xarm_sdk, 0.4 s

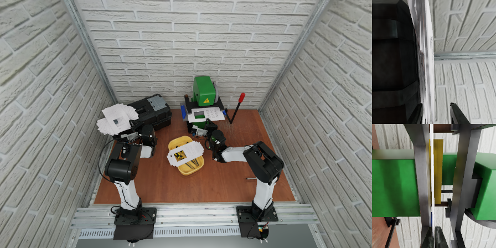R 475 -82 194, 100 10 0, 0 0 100, 2. L 450 372 196, 66 75 0, 2 -2 100, 31. Camera -105 83 900, 62 -3 -79, -2 -100 3
right.set_servo_cartesian([475.0, -82.2, 194.4, 89.8, 0.3, 95.5])
right.set_gripper_position(18)
left.set_servo_cartesian([449.7, 372.4, 196.2, 89.9, -1.9, 138.4])
left.set_gripper_position(281)

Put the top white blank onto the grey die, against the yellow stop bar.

right.set_servo_cartesian([516.9, -72.8, 186.1, 90.2, 0.2, 97.1])
right.set_gripper_position(0)
left.set_servo_cartesian([457.9, 372.0, 194.8, 90.2, 0.1, 136.8])
left.set_gripper_position(276)
